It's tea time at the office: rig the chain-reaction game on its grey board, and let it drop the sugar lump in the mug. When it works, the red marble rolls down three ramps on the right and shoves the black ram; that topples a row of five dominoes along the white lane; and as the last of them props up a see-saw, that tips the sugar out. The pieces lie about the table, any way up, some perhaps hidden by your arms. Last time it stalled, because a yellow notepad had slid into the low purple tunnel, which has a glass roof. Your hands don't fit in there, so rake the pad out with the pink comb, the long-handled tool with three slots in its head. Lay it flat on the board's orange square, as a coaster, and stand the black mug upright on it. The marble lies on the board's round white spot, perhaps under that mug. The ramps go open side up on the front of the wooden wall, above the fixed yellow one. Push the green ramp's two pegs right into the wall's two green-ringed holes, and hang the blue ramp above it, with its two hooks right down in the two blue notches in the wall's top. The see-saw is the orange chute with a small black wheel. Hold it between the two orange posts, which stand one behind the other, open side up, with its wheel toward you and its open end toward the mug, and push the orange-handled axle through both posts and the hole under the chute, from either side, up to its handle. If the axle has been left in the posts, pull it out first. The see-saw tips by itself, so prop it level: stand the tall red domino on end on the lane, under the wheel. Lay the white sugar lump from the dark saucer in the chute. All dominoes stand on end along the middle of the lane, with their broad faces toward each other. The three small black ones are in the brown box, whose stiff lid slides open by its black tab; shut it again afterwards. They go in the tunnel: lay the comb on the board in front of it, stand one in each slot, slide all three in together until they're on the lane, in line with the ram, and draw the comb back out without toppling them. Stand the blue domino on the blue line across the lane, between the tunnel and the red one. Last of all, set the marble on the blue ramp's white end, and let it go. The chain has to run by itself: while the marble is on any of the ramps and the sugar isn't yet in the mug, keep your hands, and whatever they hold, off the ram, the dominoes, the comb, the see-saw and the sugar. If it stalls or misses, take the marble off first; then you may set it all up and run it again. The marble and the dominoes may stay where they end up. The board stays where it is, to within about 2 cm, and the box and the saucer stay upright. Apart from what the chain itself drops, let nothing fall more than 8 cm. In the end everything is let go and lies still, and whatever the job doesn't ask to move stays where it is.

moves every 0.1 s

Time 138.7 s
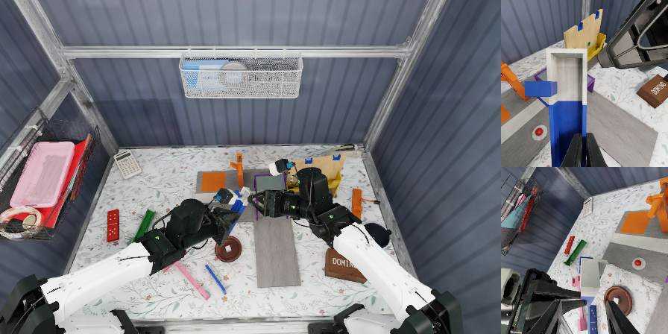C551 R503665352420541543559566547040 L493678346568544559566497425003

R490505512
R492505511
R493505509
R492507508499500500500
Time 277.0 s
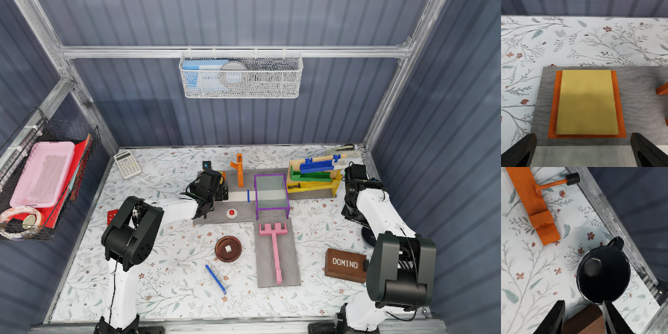C551 R597706355545588512574470440034 L464722402495564577600502504088

R498509504502503504500
R497511503501502505500
R496511502501502505500
R496513501501502505500
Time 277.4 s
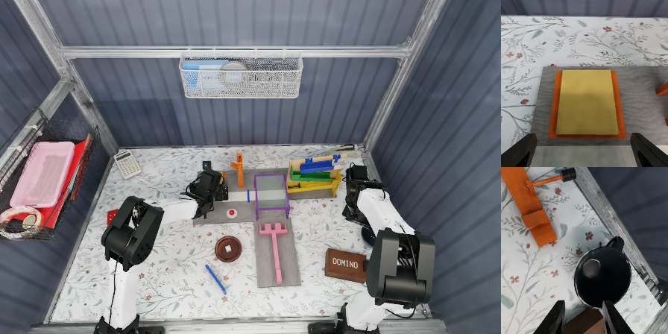C551 R598708354545589510573469439034 L464722402495564577600502504088

R495513502501501505500
R495513502501501506500
R495511503502501506500
R494508503502501506500
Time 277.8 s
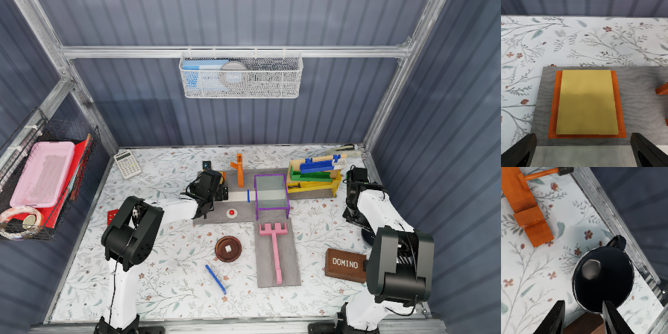C551 R599711354545589508572469438034 L464722402495564577600502504088

R492506503502500505500
R492505504502500505500
R492505504502500505500
R492505503501500505500
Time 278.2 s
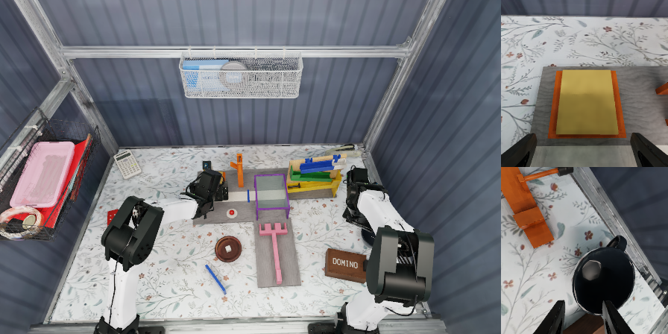C551 R599711354545589509572469438034 L464722402495564577600502504088

R492505503501500505500
R492504503501500505500
R492504503501500505500
R492503503502500505500
R492503503502500505500
R492503503502500505500
R492503503502500505500
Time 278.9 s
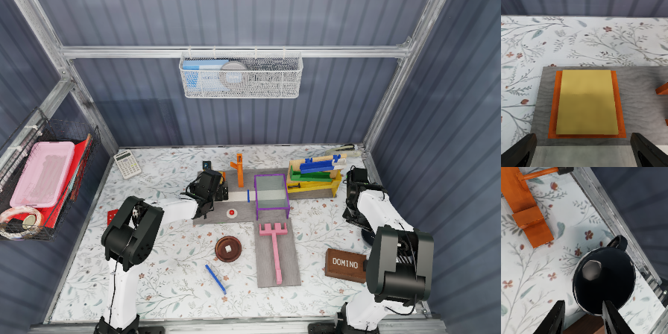C551 R599711354545589509572469438034 L464722402495564577600502504088

R492503503502500505500
R493503503502500505500
R494502502501500504500
R496501501
